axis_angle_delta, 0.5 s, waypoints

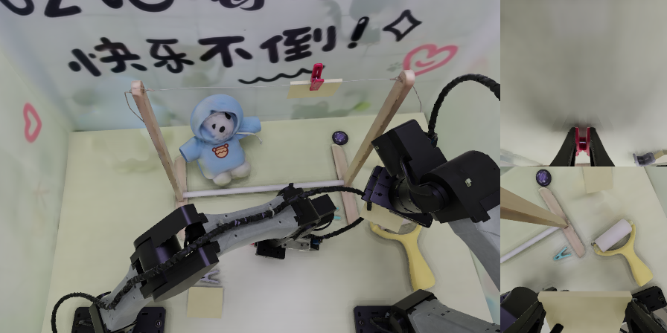R 212 -243 237, 29 -11 -95, -43 -90 -3, 75. L 181 -6 15, 3 26 -96, -99 13 0, 15. Camera -11 21 872, 41 0 -91, 0 -100 0

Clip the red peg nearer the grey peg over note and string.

right position: 0.0 0.0 0.0; gripper: 7.0
left position: -0.9 -0.2 7.8; rotation: -0.79 0.57 0.22 8.1; gripper: 0.9
